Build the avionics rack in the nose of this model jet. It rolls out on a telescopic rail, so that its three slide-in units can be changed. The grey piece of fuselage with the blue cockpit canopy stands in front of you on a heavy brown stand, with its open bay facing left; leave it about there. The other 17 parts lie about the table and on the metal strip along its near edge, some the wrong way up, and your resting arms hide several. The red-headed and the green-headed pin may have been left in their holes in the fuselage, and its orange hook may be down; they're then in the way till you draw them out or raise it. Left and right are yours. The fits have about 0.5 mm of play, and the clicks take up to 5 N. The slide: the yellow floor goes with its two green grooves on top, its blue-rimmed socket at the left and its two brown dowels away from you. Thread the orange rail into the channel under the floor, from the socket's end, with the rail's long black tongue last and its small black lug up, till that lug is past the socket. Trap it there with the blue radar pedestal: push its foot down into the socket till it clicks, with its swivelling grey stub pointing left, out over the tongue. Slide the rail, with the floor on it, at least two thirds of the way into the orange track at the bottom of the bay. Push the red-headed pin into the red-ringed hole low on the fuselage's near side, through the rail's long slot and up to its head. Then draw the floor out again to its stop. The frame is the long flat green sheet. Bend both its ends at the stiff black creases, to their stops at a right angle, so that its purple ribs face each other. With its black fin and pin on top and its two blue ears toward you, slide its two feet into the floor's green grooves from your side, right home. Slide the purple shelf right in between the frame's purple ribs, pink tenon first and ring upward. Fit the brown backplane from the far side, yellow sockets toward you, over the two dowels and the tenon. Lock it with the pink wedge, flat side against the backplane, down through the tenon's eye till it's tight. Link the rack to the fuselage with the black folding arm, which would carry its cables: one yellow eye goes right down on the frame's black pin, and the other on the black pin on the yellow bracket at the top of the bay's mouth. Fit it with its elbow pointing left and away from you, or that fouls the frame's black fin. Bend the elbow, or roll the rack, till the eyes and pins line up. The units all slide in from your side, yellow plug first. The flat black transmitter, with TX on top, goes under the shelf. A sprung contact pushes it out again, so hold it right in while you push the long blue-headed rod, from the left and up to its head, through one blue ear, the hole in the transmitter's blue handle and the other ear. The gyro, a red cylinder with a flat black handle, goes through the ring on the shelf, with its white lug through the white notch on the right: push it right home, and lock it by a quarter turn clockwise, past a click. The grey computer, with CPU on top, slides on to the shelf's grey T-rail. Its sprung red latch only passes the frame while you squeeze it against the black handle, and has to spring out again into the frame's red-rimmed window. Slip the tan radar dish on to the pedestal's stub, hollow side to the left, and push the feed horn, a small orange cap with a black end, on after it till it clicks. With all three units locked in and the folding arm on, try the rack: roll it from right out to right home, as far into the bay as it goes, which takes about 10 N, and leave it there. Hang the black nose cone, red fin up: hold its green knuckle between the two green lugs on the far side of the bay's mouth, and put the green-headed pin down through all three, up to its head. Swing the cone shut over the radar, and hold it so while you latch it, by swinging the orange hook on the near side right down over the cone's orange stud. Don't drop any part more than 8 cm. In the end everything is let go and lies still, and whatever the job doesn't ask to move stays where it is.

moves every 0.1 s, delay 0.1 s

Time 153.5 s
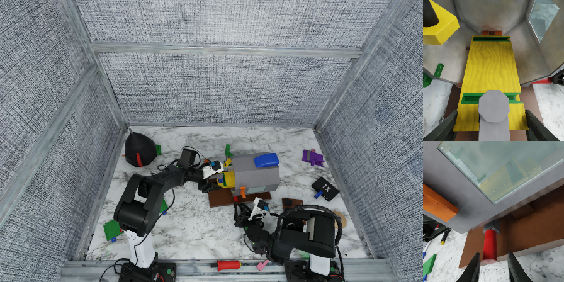C551 R534712335468520593575565513032 L514704359586551509512498401072

R504492490500502503500
R504493490500502503500
R504494490500502503500
R503495492500502503500
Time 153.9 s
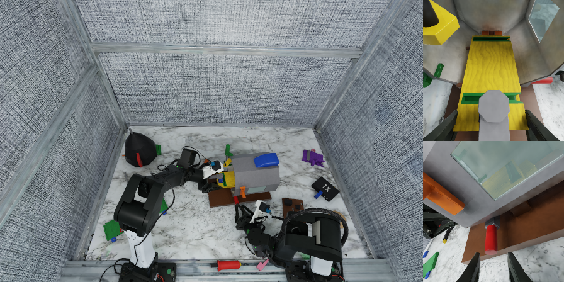C551 R535711332468519593575565512032 L514704359586551509512498401072

R503496495500502502500
R502496498500502502500
R501496498
R501496498
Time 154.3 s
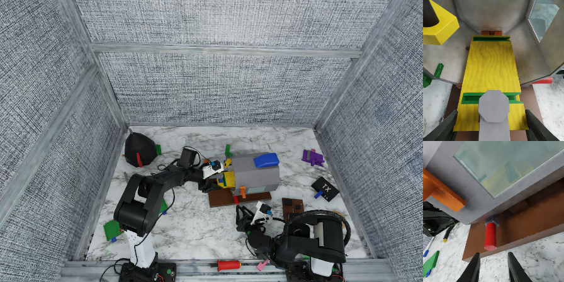C551 R536711331468519593575565512032 L514704359586551509512498401072

R500495498
R500496499
R500498499
hold
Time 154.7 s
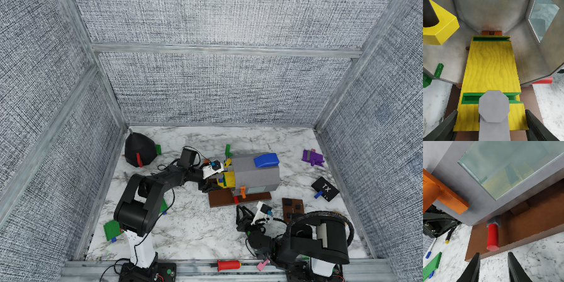C551 R536710331469519593574567511032 L514704359586551509512498401072

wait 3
L498499500499498499500
L494501500
L491501499
L487501499
L484501498
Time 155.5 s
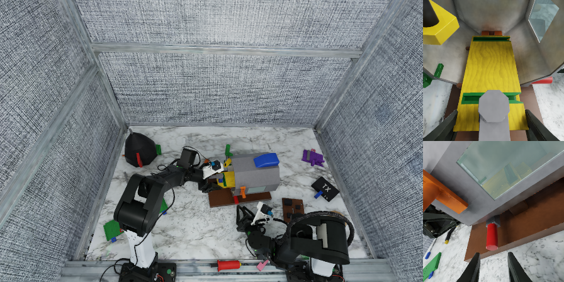C551 R536710331469519593574567511032 L514704359586551509512498401072

L482501496
L478501496
L475502496498497500500
L500500500500500500500
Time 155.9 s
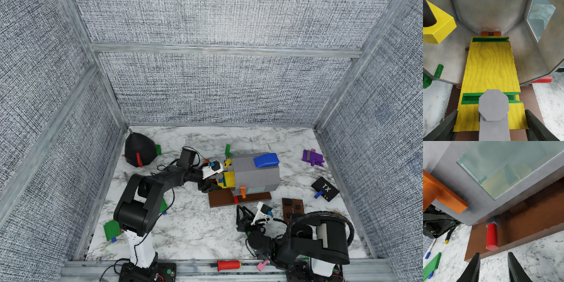C551 R536710331469519593574567511032 L514704358586550509510500401072

L500500500
hold
L497500502
L497500502500499501514
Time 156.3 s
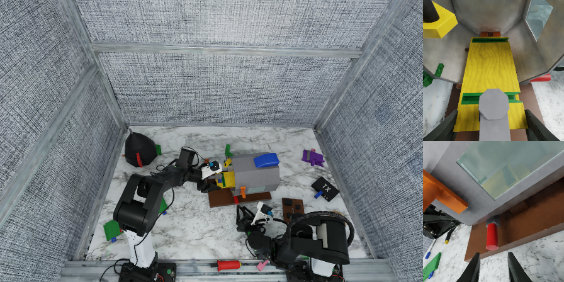C551 R536710331469519593574567511032 L513704358587549509510500400073

L497500502500499501507
L495505501496497502500
L490518497489493507500
L488522495487492508500
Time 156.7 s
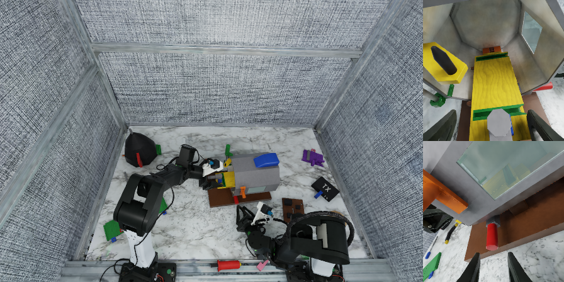C551 R536710331469519593574567511032 L516698360590542508504511401080

L489522495488492508500
L489521495489493508500
L493519496491492507500
L496515498494491506500
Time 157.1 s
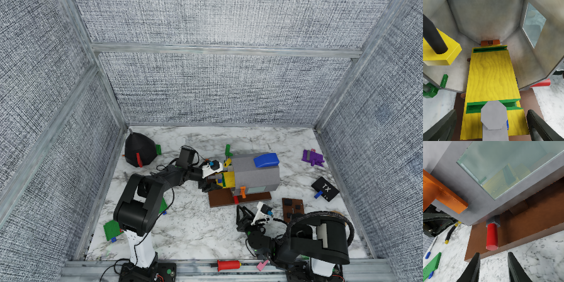C551 R536710331469519593574567511032 L514702359588546508508503400080

L498509500497493503495
L500501503501496501495
L502494505504498500495
L502493504505499500495
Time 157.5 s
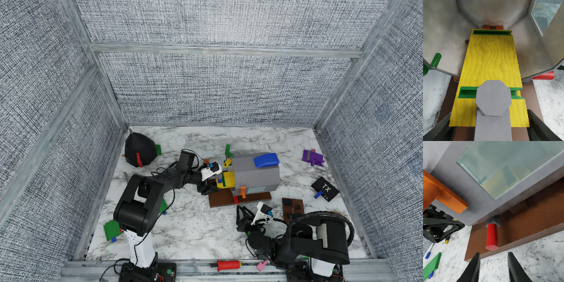C551 R536710331469519593574567511032 L513707358585551511515496401075

L503493503504500499495
L502493502504500499495
L502493502504500499495
L502493502504500499495
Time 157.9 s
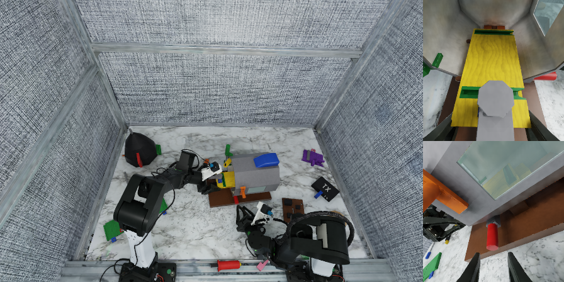C551 R536710331469519593574567511032 L513707358585551512515497401072

L502493502503501499508
L501493502503501499500
L501494502
L501494502
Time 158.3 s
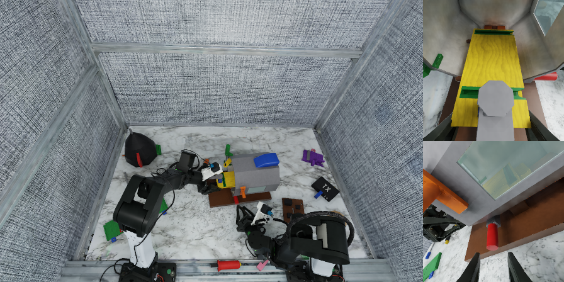C551 R536710331469519593574567511032 L513707358585551513516498401072

L501494502
L501494502
L501495502
L501495502
L501495502
L501495502
L501495502
L501495502
L502495502
L502495501
L498496501
L494496501
L491496500
L488496498
L485496498
L482496497
